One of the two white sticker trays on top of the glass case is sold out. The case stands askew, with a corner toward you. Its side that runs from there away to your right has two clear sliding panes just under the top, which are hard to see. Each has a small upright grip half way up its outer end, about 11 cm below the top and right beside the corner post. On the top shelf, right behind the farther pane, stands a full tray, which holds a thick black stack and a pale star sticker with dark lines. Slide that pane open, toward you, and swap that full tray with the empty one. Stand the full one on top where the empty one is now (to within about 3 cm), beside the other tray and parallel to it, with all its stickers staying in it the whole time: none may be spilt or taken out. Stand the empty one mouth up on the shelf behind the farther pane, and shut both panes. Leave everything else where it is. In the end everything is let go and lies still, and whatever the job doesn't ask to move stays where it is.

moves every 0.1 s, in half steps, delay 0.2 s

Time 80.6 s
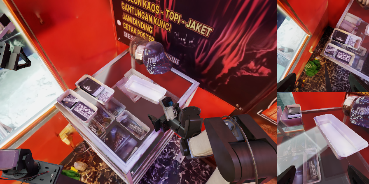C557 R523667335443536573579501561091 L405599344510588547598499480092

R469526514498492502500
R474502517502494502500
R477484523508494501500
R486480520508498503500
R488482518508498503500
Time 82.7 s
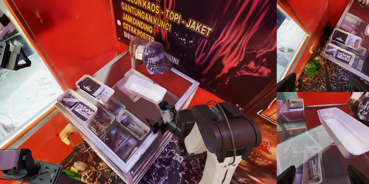C557 R520673336439537570576501565091 L405599344510588547598499480092

R500496502
hold
hold
hold
hold
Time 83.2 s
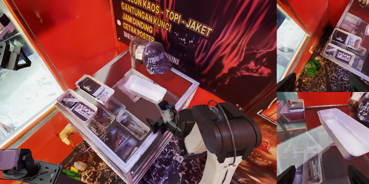C557 R520672336439536571576501565091 L405599344510588547598499480092

R519498494
R537496489
R558496499500490500500
R567502506498480500500
R566494526504464500500
R558480543512452501500
R552472548520446502500
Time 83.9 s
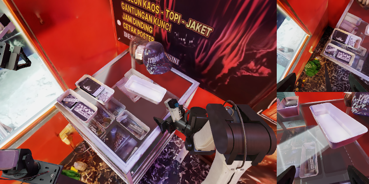C557 R532675338437541565574508567091 L405599344510588547598499480092

R546476545524444501500
R516492536524452501500
R494504531526462499500
R472512520518476500500
R463520513508486501500
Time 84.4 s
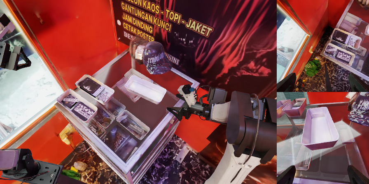C557 R542669350421538549554505584091 L405599344510588547598499480092

R468524502500492504500
R482526498495496505500
R493526495493498505500
R495526495493498505500
R495526495493498505500
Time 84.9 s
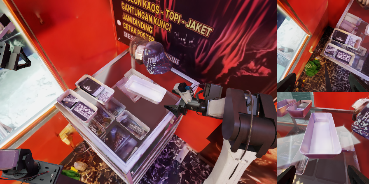C557 R538669352419535546549499587091 L405599344510588547598499480092

R495526495493498505500
R496520497494500503500
R498508498
hold
R498502498
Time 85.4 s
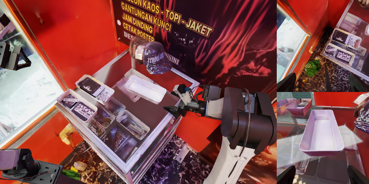C557 R537672352418535545549502587091 L405599344510588547598499480092

R498502498
R498502498
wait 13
R491508505502500502500
R481514510505498505500
R473516509499498506500
R472514505493500507500
R475504507495500505500
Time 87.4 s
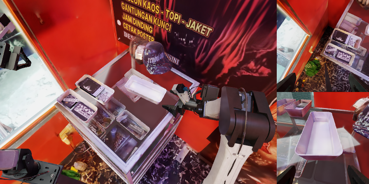C557 R534673355417532546548498588091 L405599344510588547598499480092

R477502509494502503500
R477504513494502501500
R480504515
R480502521
R481498526500506498500
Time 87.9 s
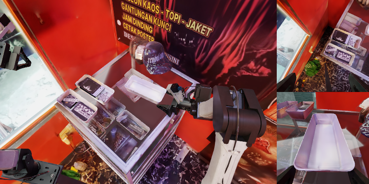C557 R529674355416532544546501589091 L405599344510588547598499480092

R480494531500506498500
R480492533500508498500
R480490535502508498500
R478490535500506498500
R478490535500506498500
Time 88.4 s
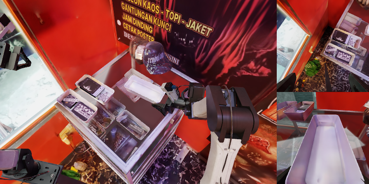C557 R523674358416532544547501588091 L405599344510588547598499480092

R480486537502506498500
R489488529502506500500
R499490526502506500500
R507494521502506498500
R506492519504506498500
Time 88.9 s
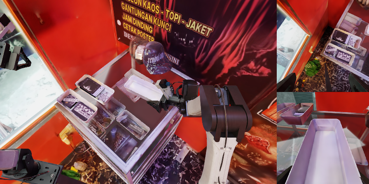C557 R518673360416532544547503588091 L405599344510588547598499480092

R506492519504504498481
R506490517504504498481
R504492514504502498489
R503496508502502500490
R502498504502502500490
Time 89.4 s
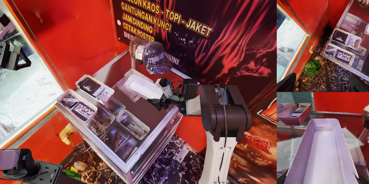C557 R519673362417532546549501587084 L405599344510588547598499480092

hold
hold
R506484497
R511470491
R515460488
